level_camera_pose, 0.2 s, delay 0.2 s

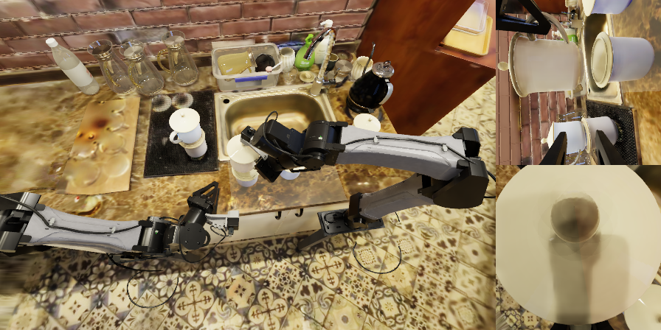R 34 568 287, -40 87 30, 61 1 79, 16. L -101 602 225, 41 21 89, -6 98 -20, 29. Camera 761, -1 89 45, 100 1 0
R509642322460587530561501579016 L475650306541521589494598480029

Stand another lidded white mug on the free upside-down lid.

R510651322462588528561501579000 L475650306541521589494598480030
